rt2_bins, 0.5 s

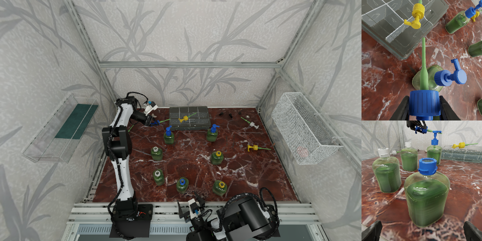R 59 33 54, 90 42 -9, 42 -91 0, 92. L 465 219 156, 12 -75 -65, -69 -53 49, 32. Camera -115 56 886, 64 1 -77, 1 -100 -1

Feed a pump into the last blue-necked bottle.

0 128 128 128 128 128 128 3 89 94 154 145 184 172 255
